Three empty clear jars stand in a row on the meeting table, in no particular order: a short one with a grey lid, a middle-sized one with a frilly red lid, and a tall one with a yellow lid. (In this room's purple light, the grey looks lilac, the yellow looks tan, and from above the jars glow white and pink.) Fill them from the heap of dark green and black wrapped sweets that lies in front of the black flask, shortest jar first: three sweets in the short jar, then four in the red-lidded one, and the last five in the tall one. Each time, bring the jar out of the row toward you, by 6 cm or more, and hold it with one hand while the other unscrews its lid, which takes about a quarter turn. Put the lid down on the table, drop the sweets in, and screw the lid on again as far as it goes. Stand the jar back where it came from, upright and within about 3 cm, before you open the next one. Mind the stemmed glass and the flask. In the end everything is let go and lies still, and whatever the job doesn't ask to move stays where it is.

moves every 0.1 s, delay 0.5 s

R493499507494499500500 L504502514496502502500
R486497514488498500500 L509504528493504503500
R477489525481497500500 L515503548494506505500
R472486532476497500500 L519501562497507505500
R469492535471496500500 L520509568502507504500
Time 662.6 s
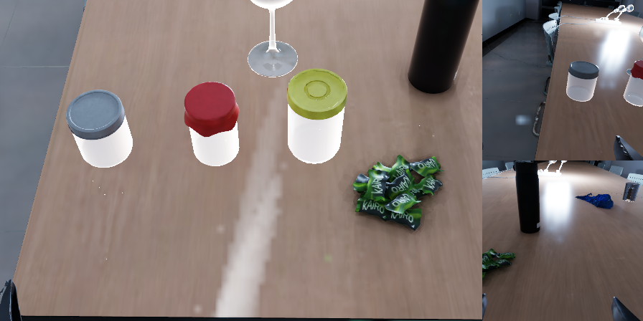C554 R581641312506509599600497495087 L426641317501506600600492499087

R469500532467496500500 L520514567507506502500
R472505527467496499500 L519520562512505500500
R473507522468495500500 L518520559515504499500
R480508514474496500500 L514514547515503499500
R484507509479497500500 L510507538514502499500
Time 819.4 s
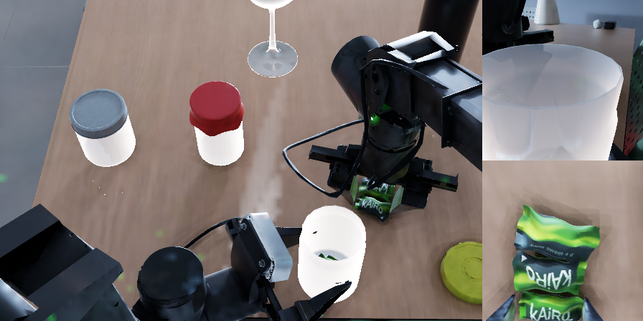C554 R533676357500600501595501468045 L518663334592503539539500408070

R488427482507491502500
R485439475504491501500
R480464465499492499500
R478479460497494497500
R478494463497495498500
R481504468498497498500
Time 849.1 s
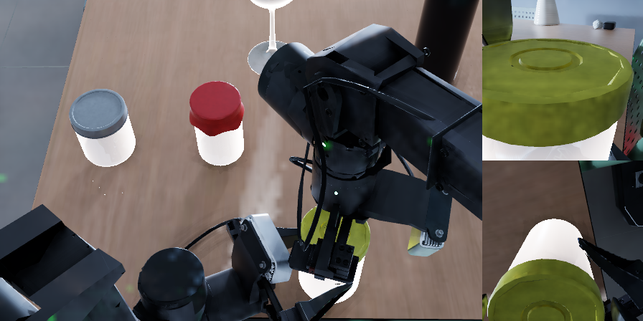C554 R517652333501600500468501405086 L518663334592503539539500408070

R538480485499486500500 L501482538501476498490
R548482482500482500500 L501483550502469496490
R550485482500479501500 L501483555502467495490
R540488485500481501500 L500486558501466495490
R530491489501484502500 L500486559502467496490
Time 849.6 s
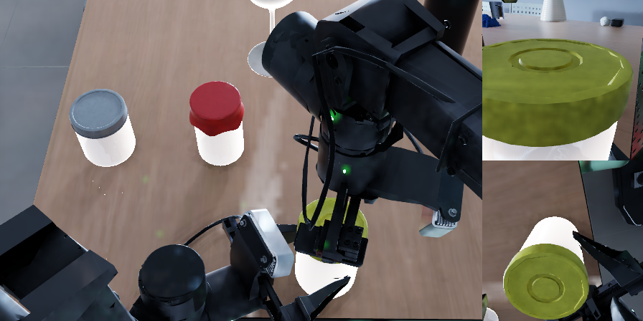C554 R520641332501600501472501404086 L517663338588507547547500412070

R517496492500489501500 L500485556502471496490
R511497495500493501500 L500486552502474495490
R504499497500496501500 L501487541502480495490
R501499498 L502489531502486495490
R499499499 L504491519502492495490
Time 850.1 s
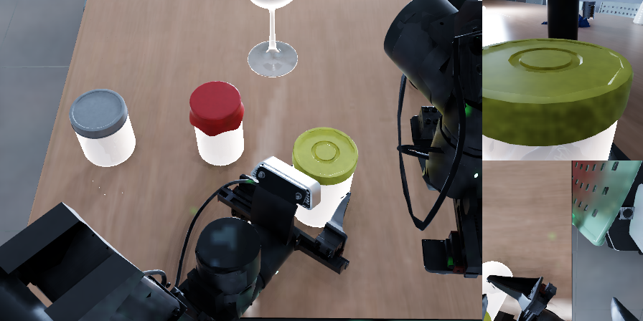C554 R542634324501600501497501400086 L516662365550507586586502449070

R498499499 L505492513503495495490
R498499499 L505494507503498495490
R498499499 L505498502503501495490
L505499500502502496490
L506500499501502497490
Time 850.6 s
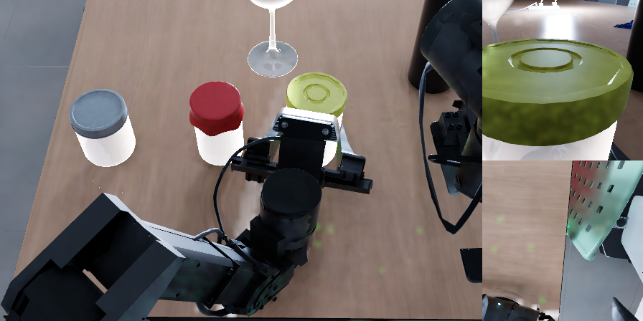C554 R545634323500600501502501400086 L516663383521508598598503479070

L506500499501502498490
L506500498500502498490
L506500498500503498490
L505500498500503499490
L505499498
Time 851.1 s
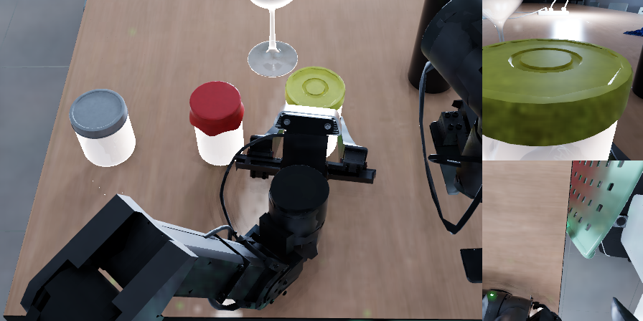C554 R545633323500600501502501400086 L516663385517504598599501483070

L506500498
L505499499
L504500499
L504500499
L504500499
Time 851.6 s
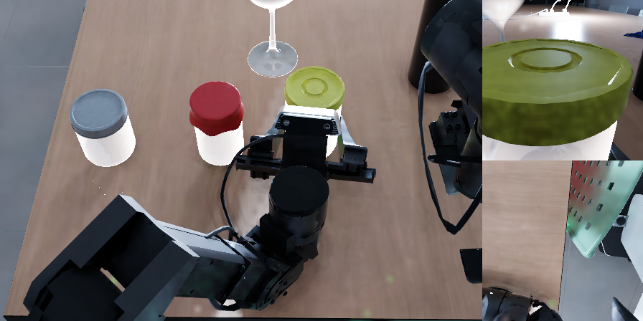C554 R544633323499600501503501400086 L516663385517503598599500483070

L503500499
L502500499
L502500499
hold
hold
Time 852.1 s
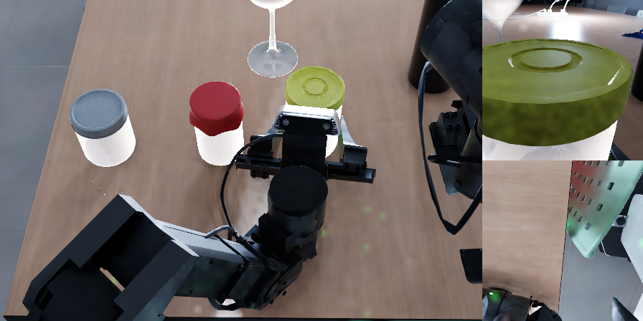C554 R544633323499600501503501400086 L516663385518503598598500482070

L501500499500500499517
L501500500500500500517
L500499500500500500515
L496492503502498498500
L495489503502497497500
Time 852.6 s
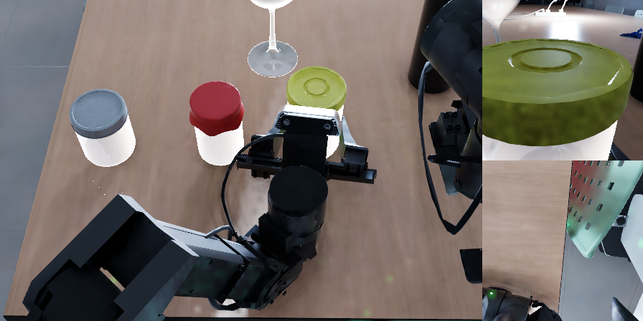C554 R544633323499600501503501400086 L516663385519503598598500481070

L496489503502498498500
L497491502502498498500
L496492490
L495495477
L494492463
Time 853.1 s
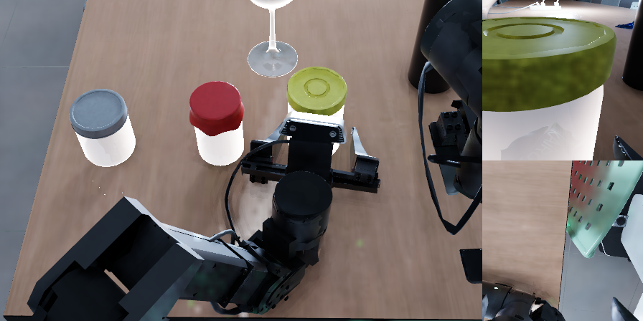C554 R544633323499600501503501400086 L518666384521506598598501479086

L495488455
L495482462
L495481471
L496487482
L497493489
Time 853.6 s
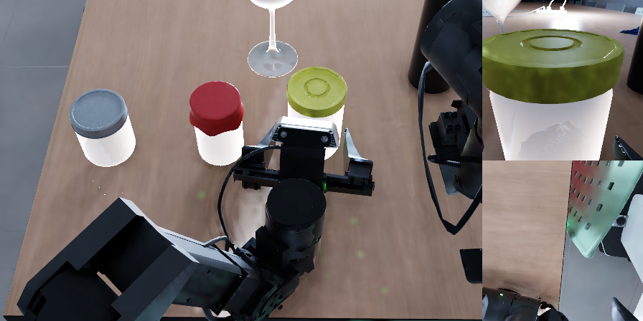C554 R544633323499600501503501400086 L515664377519505598598500481086

L499499495
L500501497
L500502499
L500502499
hold
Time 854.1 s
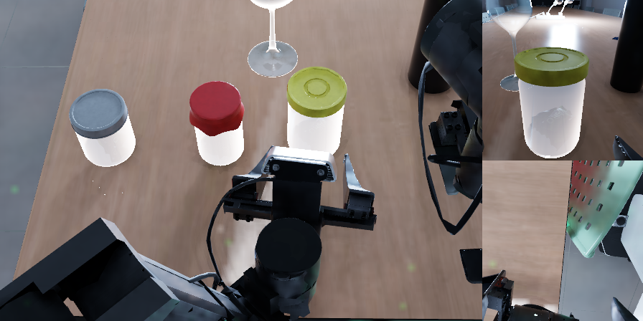C554 R544633323499600501503501400086 L512656365519503598598499481086

hold
hold
hold
hold
hold
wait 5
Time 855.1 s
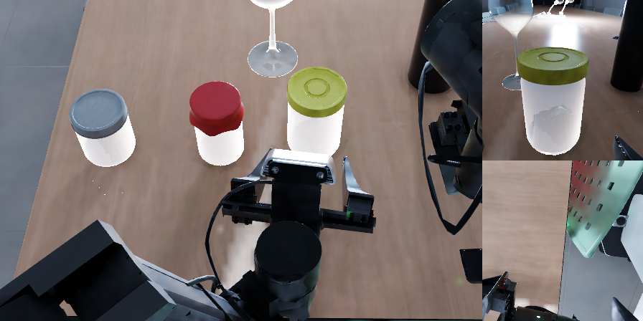C554 R544633323499600501503501400086 L512656364519504598598499481086

hold
hold
hold
hold
hold
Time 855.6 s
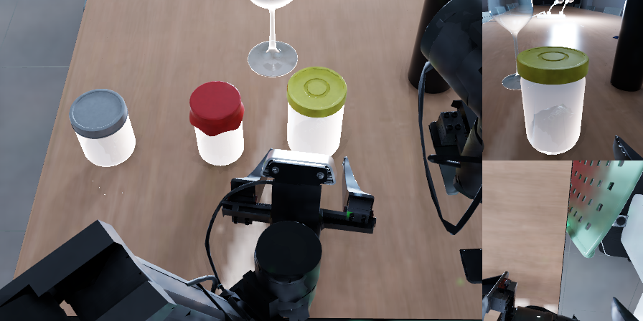C554 R544633323499600501503501400086 L512656364519504598598499481086

done
